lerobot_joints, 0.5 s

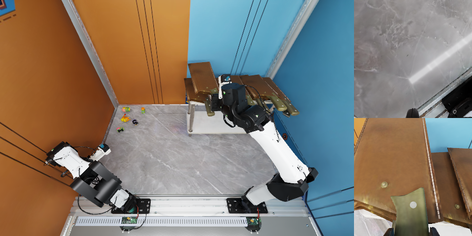R joints 37 87 113 -51 28 13, 371 -126 438, 92 10 -38, 10 -99 -1, 34. L joints 59 84 70 -88 18 94, 145 444 144, 16 -33 -93, -57 -80 18, 0. Camera -136 53 891, 64 1 -77, 0 -100 -1
{"right_j1.pos": 37.0, "right_j2.pos": 86.8, "right_j3.pos": 112.9, "right_j4.pos": -51.2, "right_j5.pos": 28.1, "right_j6.pos": 13.3, "right_grip.pos": 36, "left_j1.pos": 58.8, "left_j2.pos": 83.8, "left_j3.pos": 70.3, "left_j4.pos": -88.2, "left_j5.pos": 17.6, "left_j6.pos": 93.5, "left_grip.pos": 0}

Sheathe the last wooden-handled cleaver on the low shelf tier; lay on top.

{"right_j1.pos": 26.8, "right_j2.pos": 90.1, "right_j3.pos": 114.0, "right_j4.pos": -64.8, "right_j5.pos": 19.9, "right_j6.pos": 13.9, "right_grip.pos": 0, "left_j1.pos": 58.8, "left_j2.pos": 83.8, "left_j3.pos": 70.3, "left_j4.pos": -88.2, "left_j5.pos": 17.6, "left_j6.pos": 93.5, "left_grip.pos": 0}
